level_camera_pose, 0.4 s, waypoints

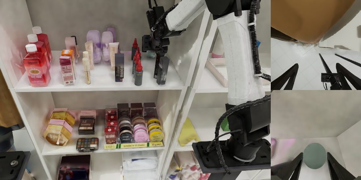R 98 375 812, -4 64 77, 100 0 5, 61. L -530 114 475, -4 89 45, 99 -3 14, 94. Camera 420, 3 61 79, 100 -5 0
R524594453496564577600500505061 L368529369496589545599497514094

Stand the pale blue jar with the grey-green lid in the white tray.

R524596455496563577600500506056
